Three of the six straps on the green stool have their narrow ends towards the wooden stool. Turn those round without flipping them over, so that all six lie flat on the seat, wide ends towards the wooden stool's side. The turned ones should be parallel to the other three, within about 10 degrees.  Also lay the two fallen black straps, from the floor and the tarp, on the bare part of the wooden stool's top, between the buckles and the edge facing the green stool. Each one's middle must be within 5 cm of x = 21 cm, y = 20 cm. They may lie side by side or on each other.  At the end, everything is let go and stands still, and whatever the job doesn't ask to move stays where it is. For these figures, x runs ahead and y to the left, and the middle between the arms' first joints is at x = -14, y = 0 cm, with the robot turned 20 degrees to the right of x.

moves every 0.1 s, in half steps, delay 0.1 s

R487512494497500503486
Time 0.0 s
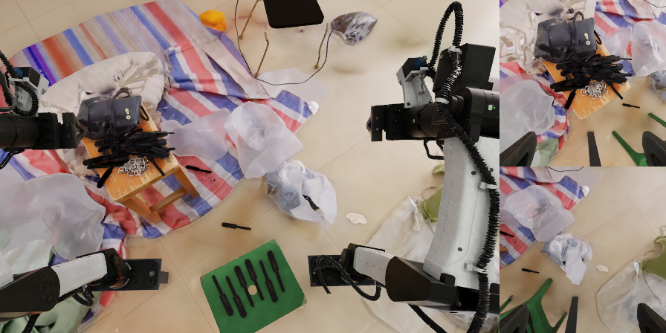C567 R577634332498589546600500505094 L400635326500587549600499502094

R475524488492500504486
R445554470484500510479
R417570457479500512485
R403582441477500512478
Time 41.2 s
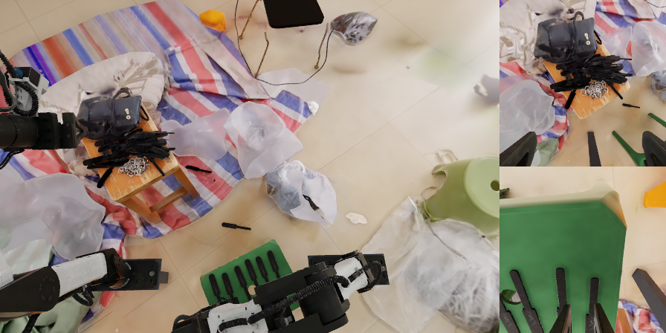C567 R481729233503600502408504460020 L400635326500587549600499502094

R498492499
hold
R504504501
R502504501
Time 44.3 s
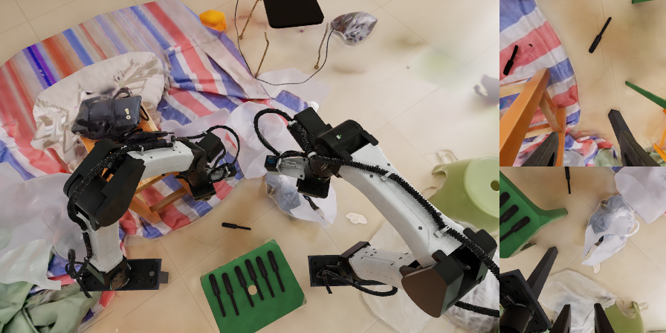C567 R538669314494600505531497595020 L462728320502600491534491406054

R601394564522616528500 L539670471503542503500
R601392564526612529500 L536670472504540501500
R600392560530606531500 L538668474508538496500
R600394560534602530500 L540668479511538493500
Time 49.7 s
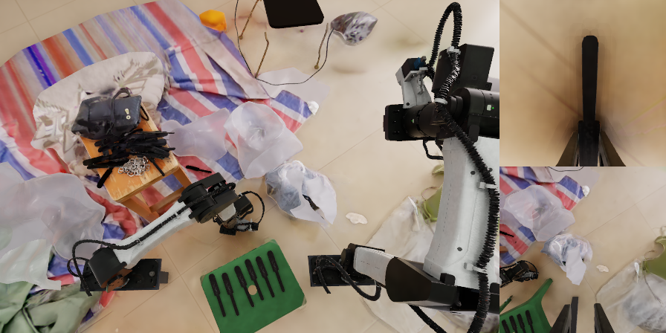C567 R576635333497589546600500505020 L478808309504600499483500401017

L492510499
L490500497
L487492496
L487462496
L490434499
L499436504
L533442529506500489490
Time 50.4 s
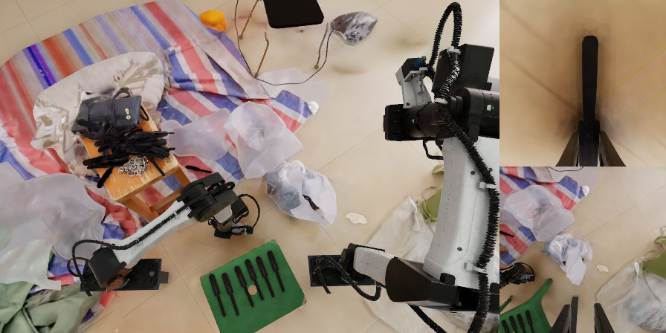C567 R576635333497589546600500505020 L471806304500600495484495401017

L553456544509500484490
L545462538509500486490
L538468533508498488490
L538468533508498488490
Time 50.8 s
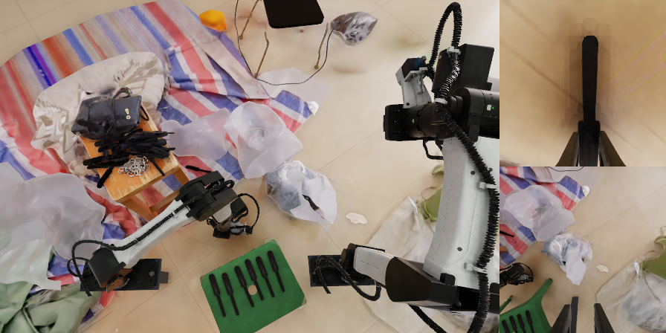C567 R576635333497589546600500505020 L472803304500600496483496401017

L534470530506498489490
L526480523505500491490
L513492511
hold
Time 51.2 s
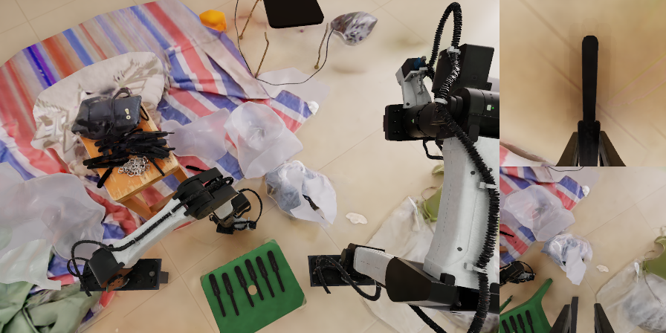C567 R576635333497589546600500505020 L476799309505600500484500401017

L496504492
L496504492
L498504493
L500504494
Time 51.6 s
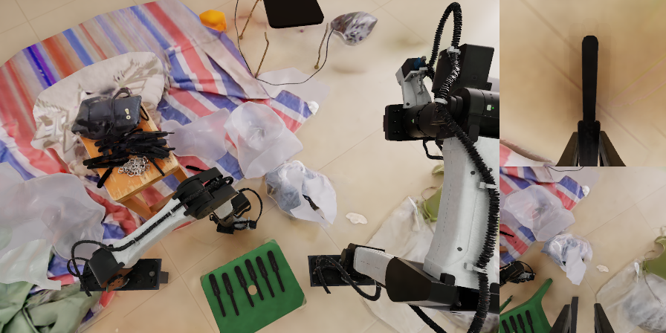C567 R576635333497589546600500505020 L476799309505600500484501401017

L500504494
L499502496
L499502496
L499504496
L499502496
L494486498497500503490
L488468498496498505490
L477416501491498508490
L470366509488498511490
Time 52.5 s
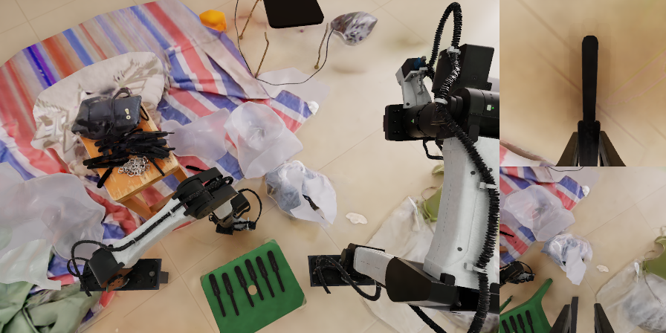C567 R576635333497589546600500505020 L475798308504600498484499401017

L469328519488496511490
L466318521489496509490
L448320506487498508490
L430330488484498512490
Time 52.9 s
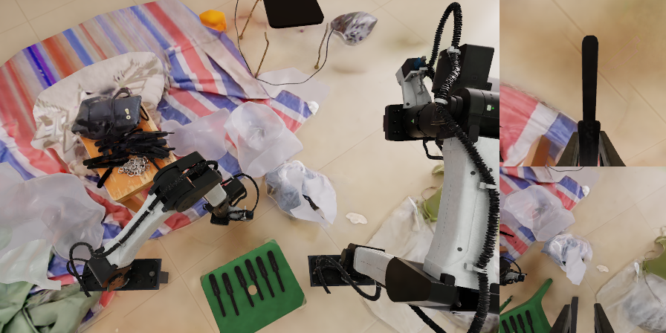C567 R576635333497589546600500505020 L472768313504600497486497401017

L420334482484496510490
L421332483487494508490
L419332484491490503490
L418332486494488500490
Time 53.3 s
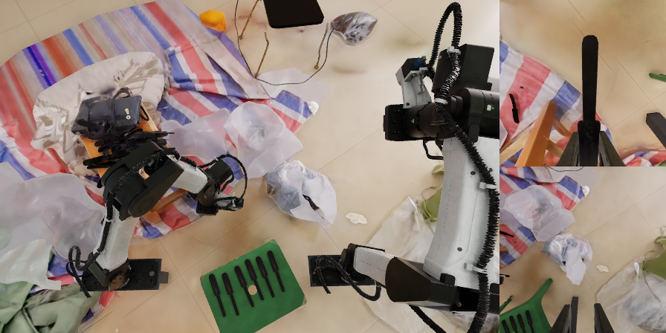C567 R576635333497589546600500505020 L464744315505600496490496401017

L406340484495482496490
L399346482495480496490
L381360478497472495490
L371372477497466495490
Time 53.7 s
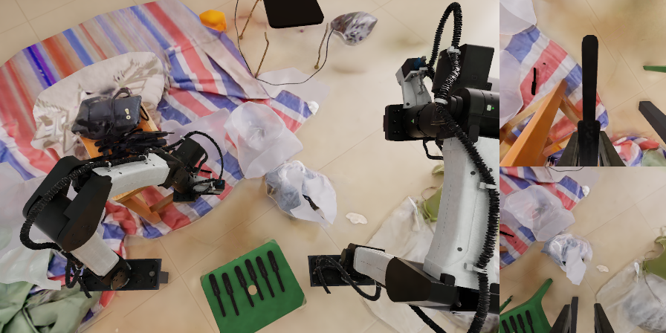C567 R576635333497589546600500505020 L452717319513599504502503400017

L354398478496454499490
L344420481494448500490
L340464480486446506490
L342496481480446510490
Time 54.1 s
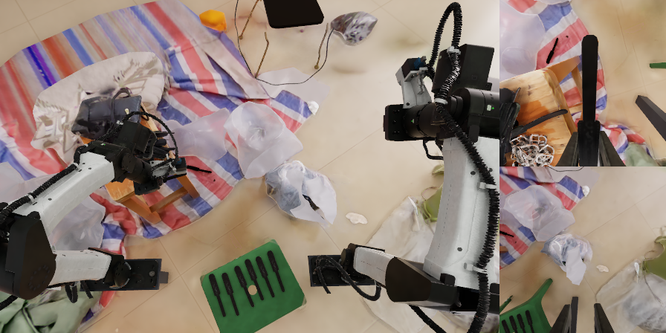C567 R576635333497589546600500505020 L425699321513598514535509407017

L378522482477460512490
L406534486477472514490
L439532489479486512490
L458522493484492512490
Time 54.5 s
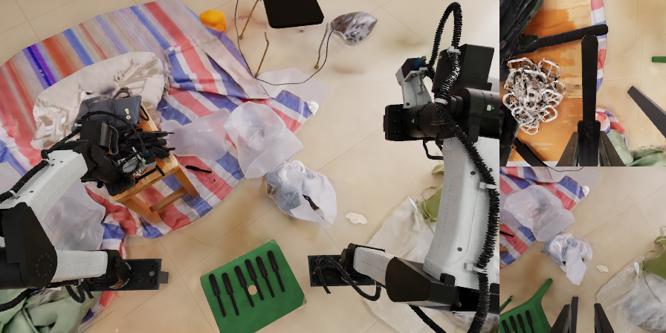C567 R576635333497589546600500505020 L410702320510599508552502415017

L471506499491496510490
L479500501495498509490
L480496502495500509490
L482496503497500510490
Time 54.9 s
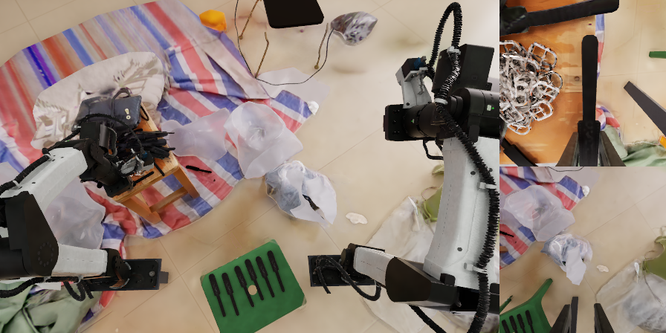C567 R576635333497589546600500505020 L408705319509600504553499415017

L482496503497498510490
L482496503497498510490
L485496501496498507490
L490498497496498505490
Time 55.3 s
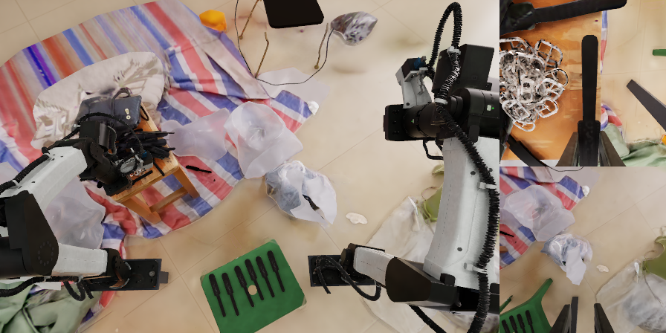C567 R576635333497589546600500505020 L407704320506600505553501415017

L494500492
L499500491
L500500494
L501500496
